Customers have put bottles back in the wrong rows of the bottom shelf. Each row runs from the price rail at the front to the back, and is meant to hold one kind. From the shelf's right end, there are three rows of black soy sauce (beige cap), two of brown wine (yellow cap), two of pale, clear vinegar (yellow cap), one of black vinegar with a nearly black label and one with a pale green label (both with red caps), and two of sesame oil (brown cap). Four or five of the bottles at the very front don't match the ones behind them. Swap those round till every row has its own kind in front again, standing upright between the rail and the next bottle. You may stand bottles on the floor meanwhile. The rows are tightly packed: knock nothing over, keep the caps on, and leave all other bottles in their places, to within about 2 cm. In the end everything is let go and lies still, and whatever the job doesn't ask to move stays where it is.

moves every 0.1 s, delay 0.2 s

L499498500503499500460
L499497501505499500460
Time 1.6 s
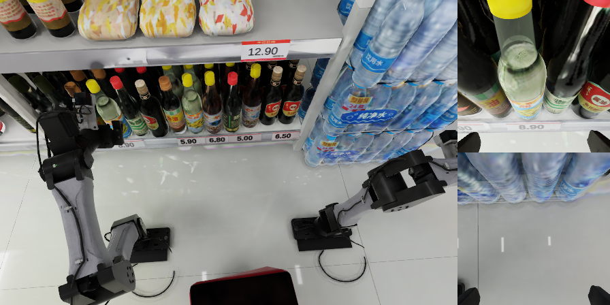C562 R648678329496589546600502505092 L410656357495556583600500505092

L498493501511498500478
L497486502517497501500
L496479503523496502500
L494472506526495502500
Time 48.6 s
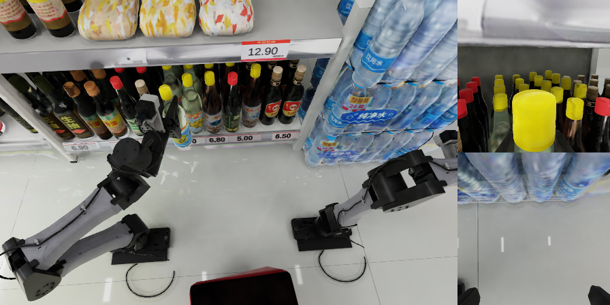C562 R648678329496589546600502505092 L460627360519478596598499480031

L508522536495504503490
L514523540496505502490
L514517539498505500490
L511508536501505498490
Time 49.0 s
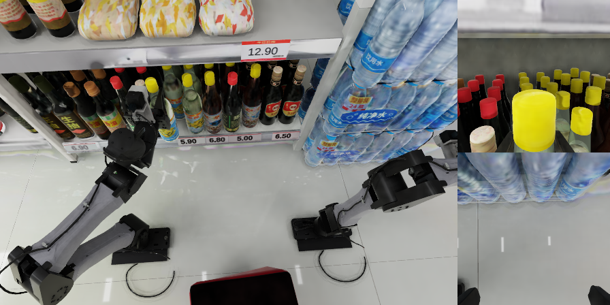C562 R648678329496589546600502505092 L452631368511482598599502489031

L509498523503505497490
L506495520504503497490
L503493519505502497490
L502492517505501497490
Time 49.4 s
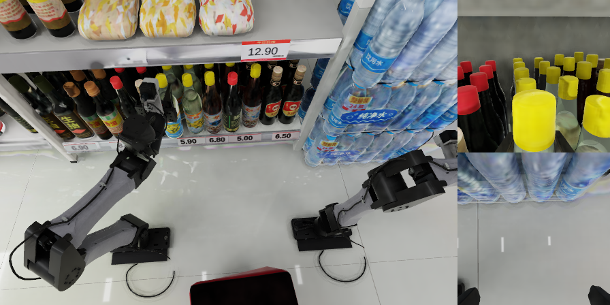C562 R648678329496589546600502505092 L454639379512487598599502488031

L503498511504502498490
L503501505504502499490
L503504502504503499490
L504507502502503499490
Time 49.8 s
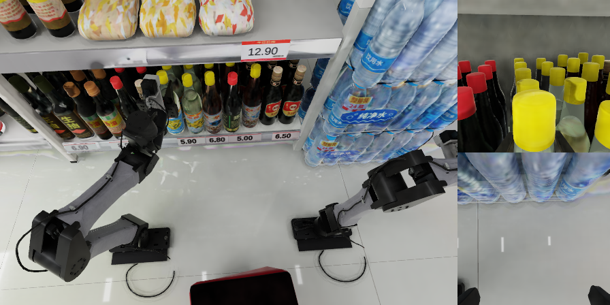C562 R648678329496589546600502505092 L454639383511485598599501489031

L504515503
L505521503498503501490
L505525503498503502490
L505526504497503502490
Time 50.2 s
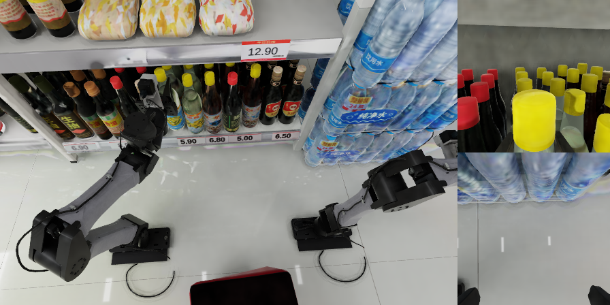C562 R648678329496589546600502505092 L454637383511480597599499489031

L506524504497503502490
L505519503498503501490
L505515503499503501490
L505514502499503501490
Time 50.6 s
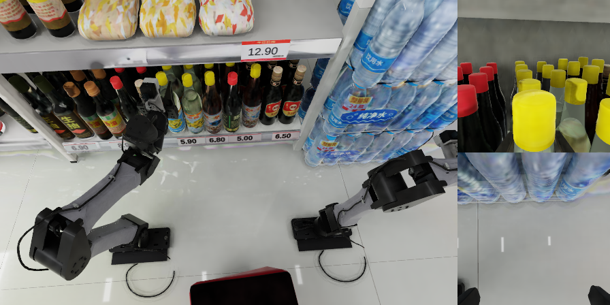C562 R648678329496589546600502505092 L454640383511481598599500489031

L505513503499503501490
L505515503498503501490
L505515503497503502490
L505514503497502502490
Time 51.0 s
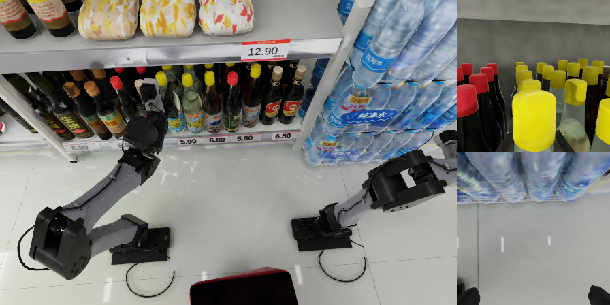C562 R648678329496589546600502505092 L454640383511480597599499489031

L503508502
L502504501
L501504501
L501504501
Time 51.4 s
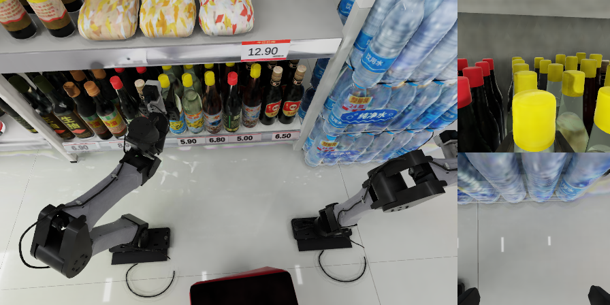C562 R648678329496589546600502505092 L455643383513482597599500487031

L500504500
L500504500
L500504500
L500504501
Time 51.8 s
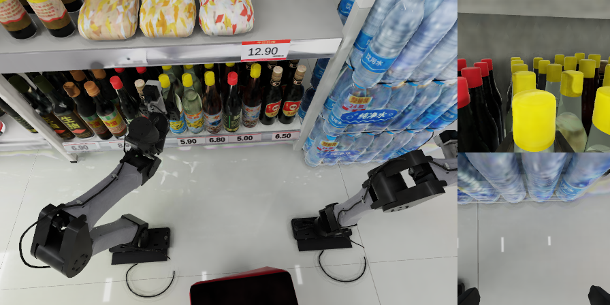C562 R648678329496589546600502505092 L455643383513481597599500487031

L500504501
L500504501
L500504501
L500504501499500500520
L500504501499500500520
L500504501499500500518
L501519504492500503500
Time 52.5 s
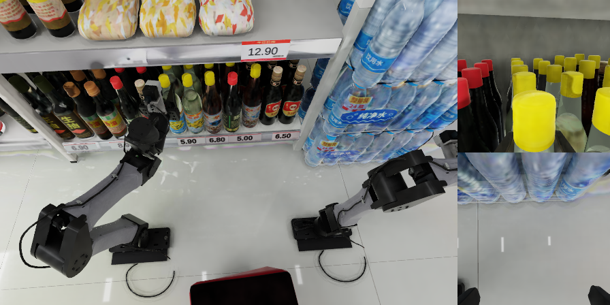C562 R648678329496589546600502505092 L455641383513478597599499487041

L502527506489500505500
L503528507488500505500
L503528507488500505500
L502527506489500505500
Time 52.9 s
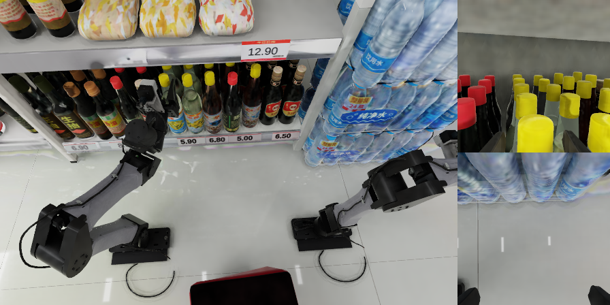C562 R648678329496589546600502505092 L454636382512471595599497487050

L503524498490500505500
L503519489492500504500
L503514475493500503500
L502510464495499503500
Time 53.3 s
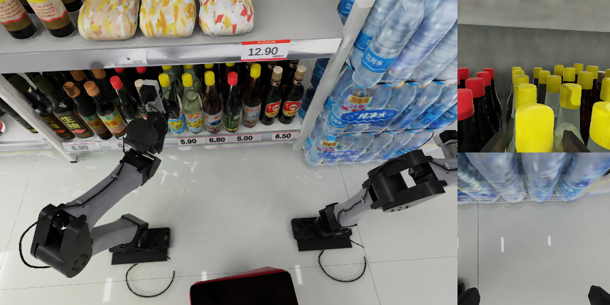C562 R648678329496589546600502505092 L455640382513476596599499487050

L492511461495498503500
L481516464494496504500
L467523479492495505500
L462528493491496506500
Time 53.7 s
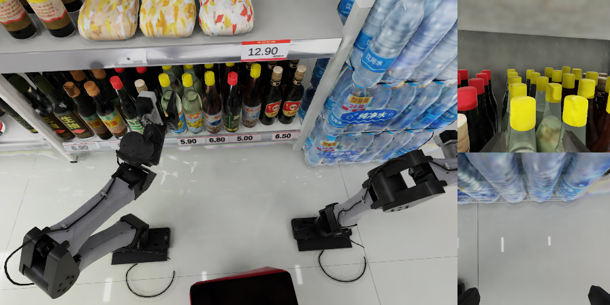C562 R648678329496589546600502505092 L455637370516474595598497483050

L463532504490497506500
L478534516490502505500
L492531523491506504500
L501524521493506502500
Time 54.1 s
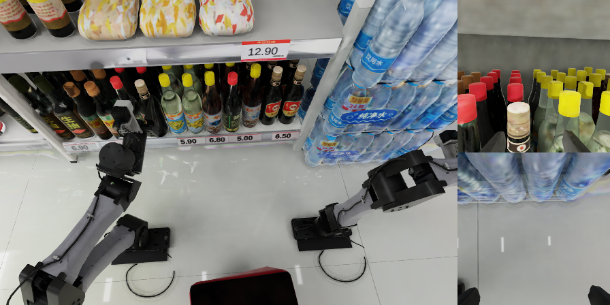C562 R648678329496589546600502505092 L440637366507474596600498492050

L506520522494506501500
L507510518497505500500
L503503517500503499500
L502497513
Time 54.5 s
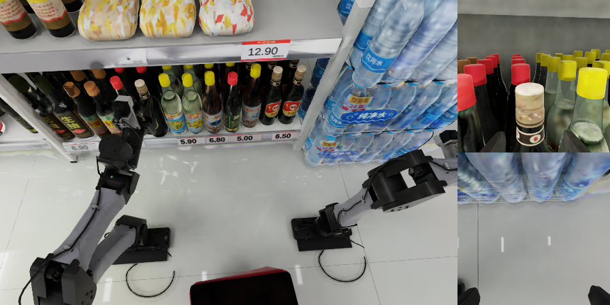C562 R648678329496589546600502505092 L438645373511483598599501489050

L502492511503501499500
L501489509504501499500
L500489510503501499500
L500490510503501499500
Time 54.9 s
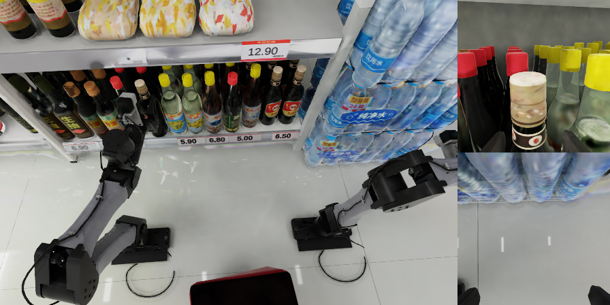C562 R648678329496589546600502505092 L438648377513485598599501487050

L501491510
L501492509
L501492506
L500492504
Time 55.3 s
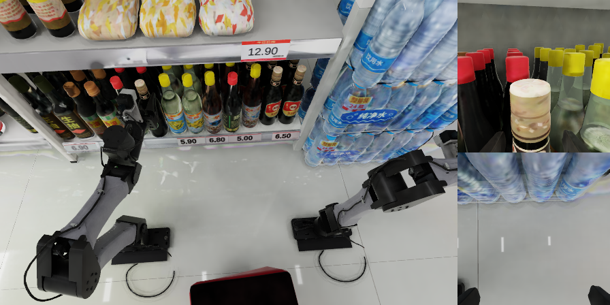C562 R648678329496589546600502505092 L438648379513484598599501487050

L500491502
L500492503
L500493503
L500493503
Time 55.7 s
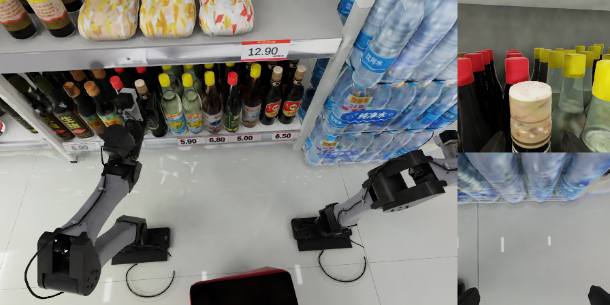C562 R648678329496589546600502505092 L438647380514483598599501486050

L500495502
L500498501
hold
hold
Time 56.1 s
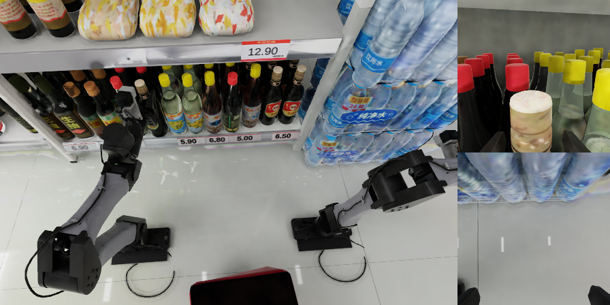C562 R648678329496589546600502505092 L438646381514482597599500486050

hold
hold
L499500500500499500460
L499500500500499500460
L499500500500499500469
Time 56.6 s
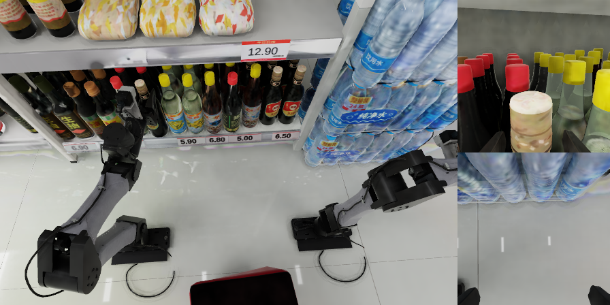C562 R648678329496589546600502505092 L438646381513482597599500486041

L499500500500500500472
L499500500500500500472
L499500500500500500472
L500494500
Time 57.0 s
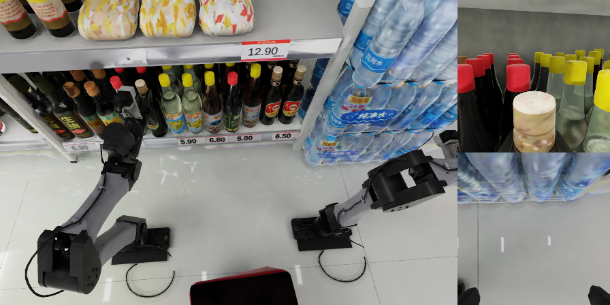C562 R648678329496589546600502505092 L438646381513482597599500487028

L500489500
L500478500
L500467499
L500456498
L499446495505500500490
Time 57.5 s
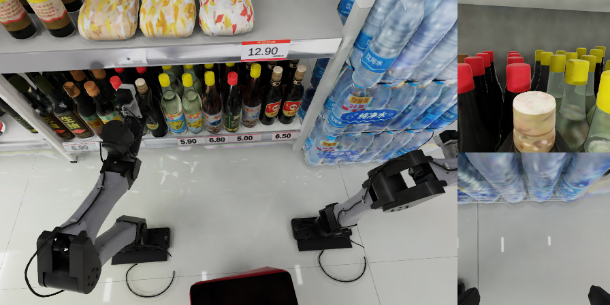C562 R648678329496589546600502505092 L438645382513486598599500487028

L499446493509500499490
L499446491513500499490
L499446490517500498490
L498446489518500498490
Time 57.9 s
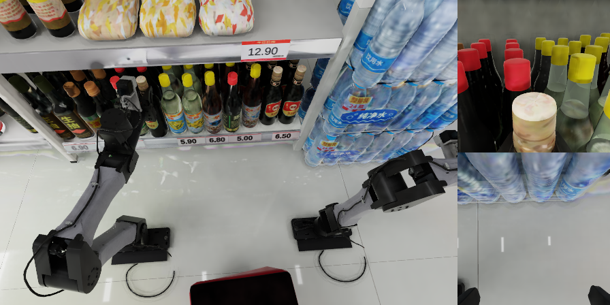C562 R648678329496589546600502505092 L438646383513498599599500487028

L498446489518500498490
L499445489518500498490
L499446490518500498490
L498447490519500498490
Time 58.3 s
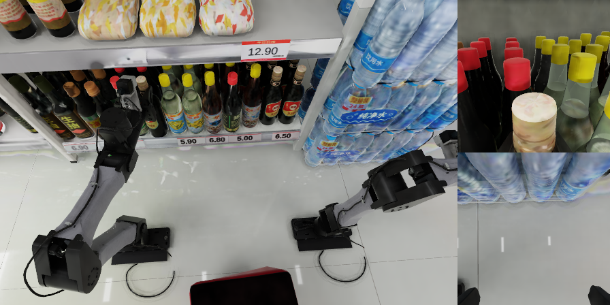C562 R648678329496589546600502505092 L438646383513499599599500487028

L499450490519500497490
L498454490518500498490
L498457490517500498490
L499461492516500498490
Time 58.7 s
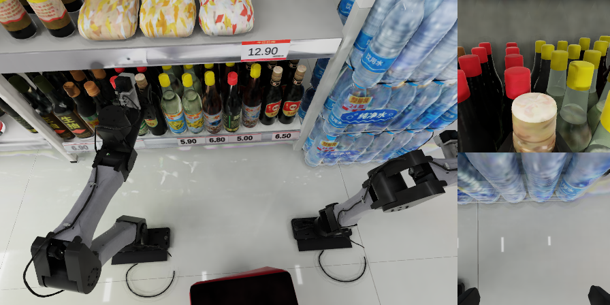C562 R648678329496589546600502505092 L438643383513498599599500487028

L499467494514500498490
L499476496511500498490
L500482498508500499490
L500484498508500499490
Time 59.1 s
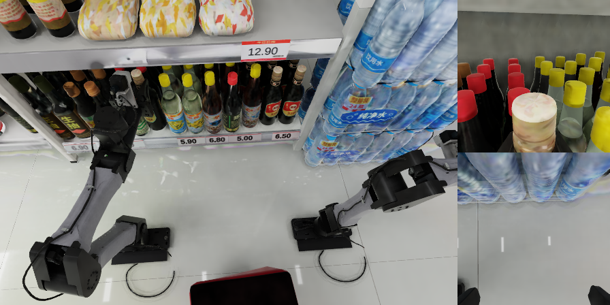C562 R648678329496589546600502505092 L438637381513490599599500487028

L500484498508500499490
L500484498508500499490
L500484498508500499490
L500484498508500499490
L500484498508500499490
L500484498508500499490
L500484498508500499490
L500484498508500499490
L500484498508500499490
L501484489508500499490
L501484479508500499490
L502484465508500499490
L501488454506500498490
L502497462503500499490
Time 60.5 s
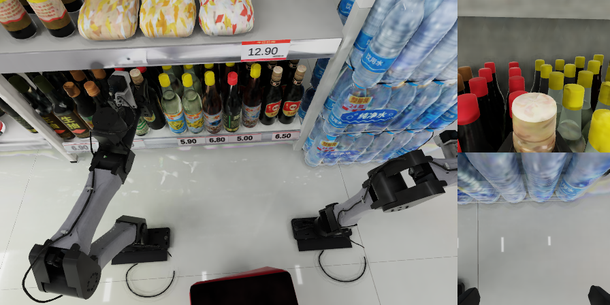C562 R648678329496589546600502505092 L438634379513487598599501487028

L502509466
L502520470495498500490
L502527476492498500490
L514529482492500501490
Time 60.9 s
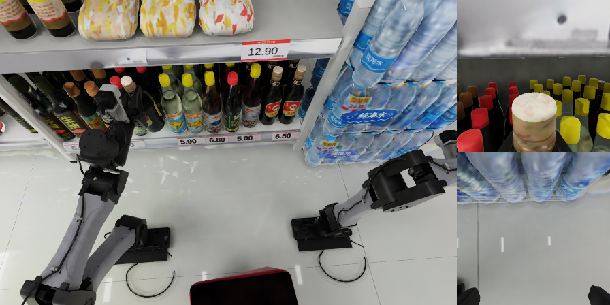C562 R648678329496589546600502505092 L439625364515476596599501485028

L524529488493500501490
L530530493493501501490
L532532499494501501490
L530529505495498501490
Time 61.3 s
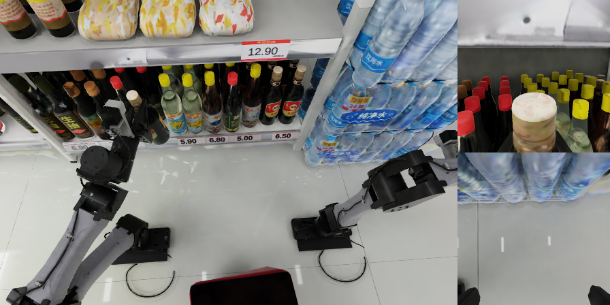C562 R648678329496589546600502505092 L446628355520478596598500480028

L533526509497498501490
L525518509
L528516507500500499490
L530513505501500498490
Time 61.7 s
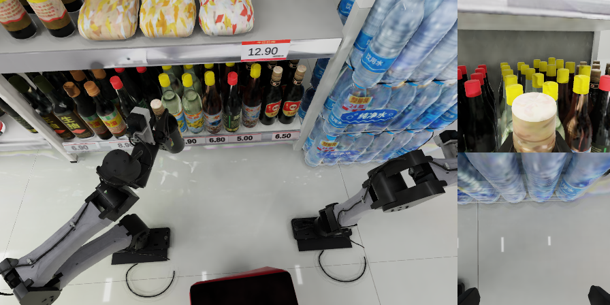C562 R648678329496589546600502505092 L458635354525484595597502475028

L539514505501502498490
L533515504500503499490
L533518504500503499490
L534518503500503499490
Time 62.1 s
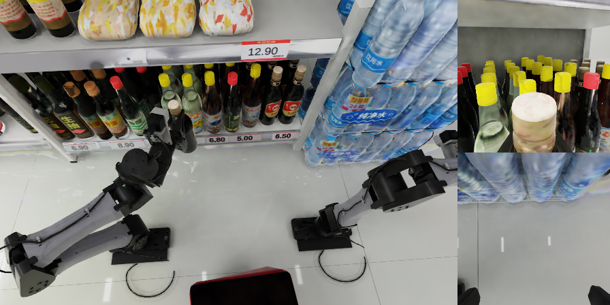C562 R648678329496589546600502505092 L468637356527483595596502473028

L542520504500505499490
L536519501499505500490
L535517501499505500490
L536514500500505498490
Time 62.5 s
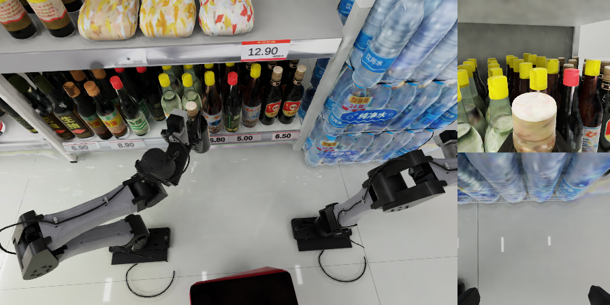C562 R648678329496589546600502505092 L479641357530484594595502470028

L543513501500506498490
L536509500500506498490
L536504499501506497490
L537499499502506495490
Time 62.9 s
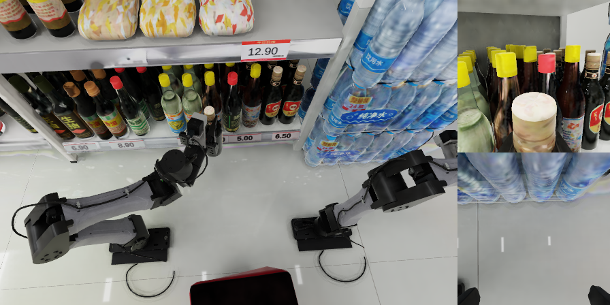C562 R648678329496589546600502505092 L490647358535486593594504465028

L546499499502507494490
L537500498501507495490
L537503498501507496490
L539505498501507496490
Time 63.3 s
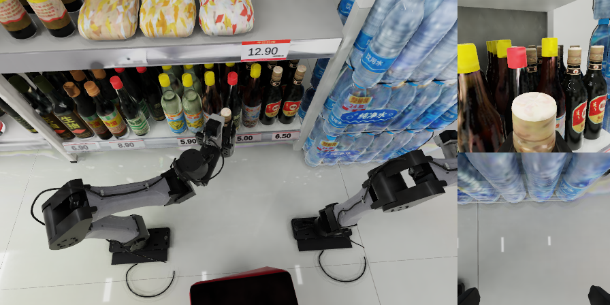C562 R648678329496589546600502505092 L501650359539486591592504461028

L548507499500508496490
L540506496500508497490
L539506495500508497490
L540506496500508497490
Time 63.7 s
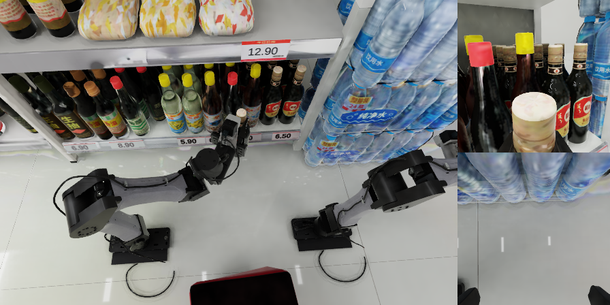C562 R648678329496589546600502505092 L512652360543486589590504458028

L549508497500509496490
L540507496500509497490
L540510495500509498490
L541510495500509498490
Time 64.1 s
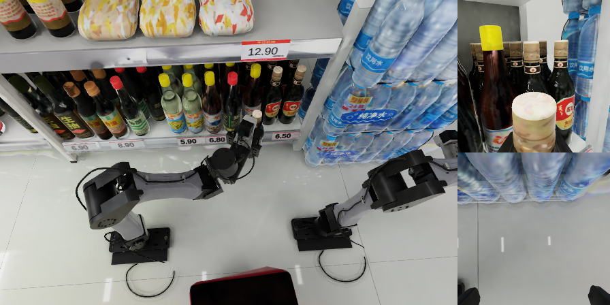C562 R648678329496589546600502505092 L523655361546485587589503454028

L550510496500510497490
L541508494500510497490
L537514493499510497490
L535520493499509497490
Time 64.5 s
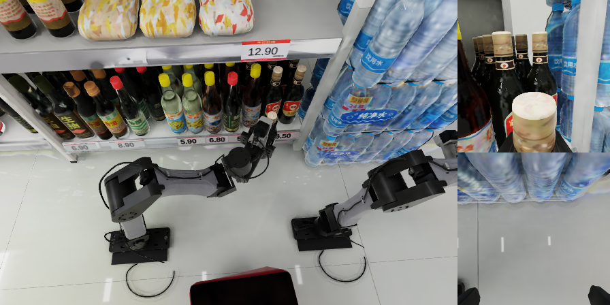C562 R648678329496589546600502505092 L534658362551486585586504449028

L537523494499508497490
L532530492499508497490
L522530491499508497490
L515526491500506496490
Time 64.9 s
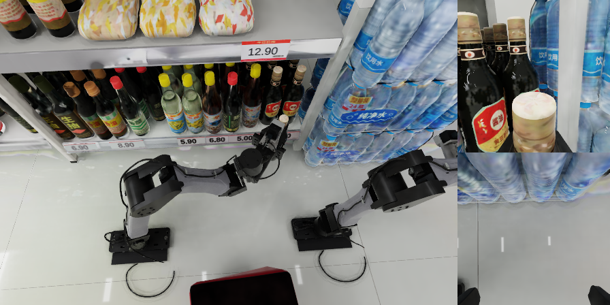C562 R648678329496589546600502505092 L543664363554486583584504446028

L510516492500505495490
L507513491500505495490
L506512491500505496490
L506514491500505496490
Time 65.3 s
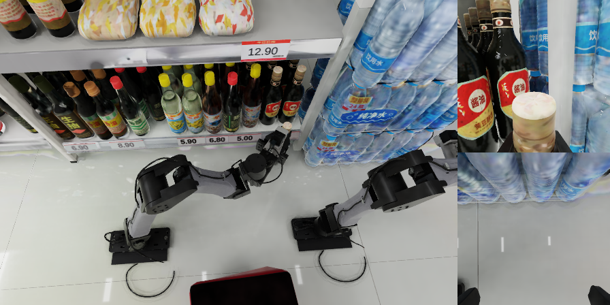C562 R648678329496589546600502505092 L546672363556487582583505444028

L506516491499505497490
L506520491499505499490
L505521491498505500490
L505521491498505499490
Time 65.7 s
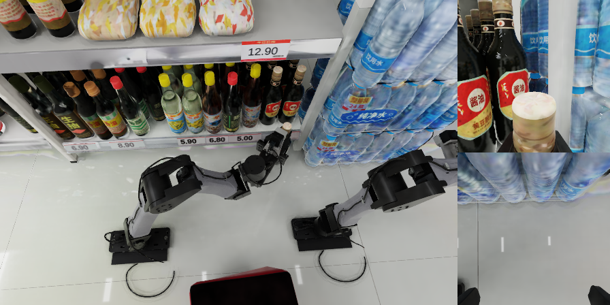C562 R648678329496589546600502505092 L546673363555484582583503444028

L504522491498505500490
L504522490498505500490
L504521490498505500490
L504519490498505500490
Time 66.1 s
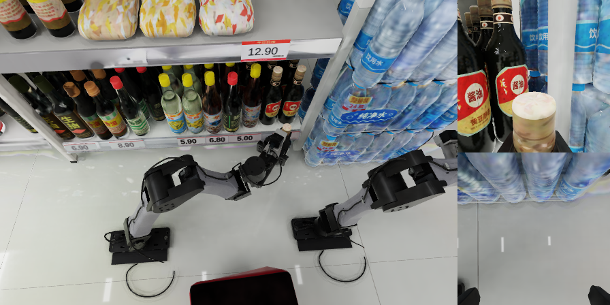C562 R648678329496589546600502505092 L547674363555484582583502444028

L503518490498505500490
L503518490498505501490
L503518490498505501490
L504518490498505501490
